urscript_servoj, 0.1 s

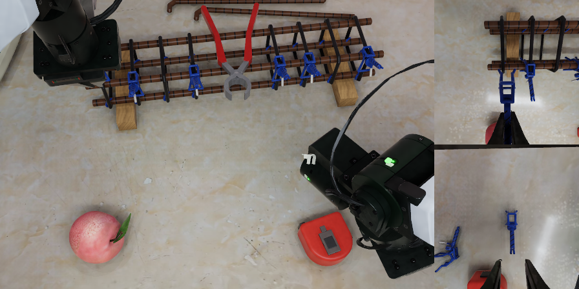R joints 38 82 52 -70 25 112, 190 -246 89, 14 -43 -89, -95 -31 0, 29. L joints -20 115 111 -76 -3 -25, 398 169 164, 19 0 -98, 11 -99 3, 7. Camera 4 -2 710, 47 0 -88, -1 -100 -1
servoj([0.6559, 1.4291, 0.9121, -1.2251, 0.4320, 1.9525]) # right
rq_move(176) # right
servoj([-0.3517, 2.0148, 1.9399, -1.3249, -0.0524, -0.4386]) # left
rq_move(236) # left

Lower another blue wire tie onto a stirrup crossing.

servoj([0.6570, 1.4285, 0.9131, -1.2277, 0.4416, 1.9483]) # right
rq_move(175) # right
servoj([-0.3490, 2.0275, 1.9584, -1.3233, -0.0839, -0.4471]) # left
rq_move(255) # left
